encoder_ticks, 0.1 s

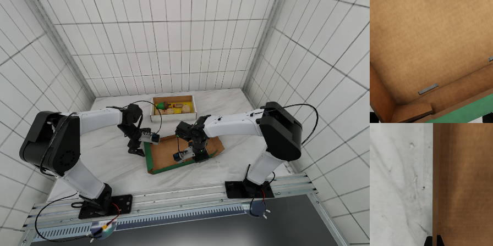R joints 59 92 55 -54 1 -47, 156 -98 33, 1 -1 -100, 98 18 0, 2. L joints -21 94 57 -50 18 85, 246 153 46, -6 -31 -95, -96 29 -3, 92. Camera -164 -1 675, 66 -7 -75, -11 -99 0
2721,3092,2676,1434,2059,1512,2,1807,3115,2701,1477,2254,3017,92

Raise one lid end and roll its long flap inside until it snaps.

2719,3096,2677,1448,2066,1521,0,1753,3112,2703,1477,2216,2863,92
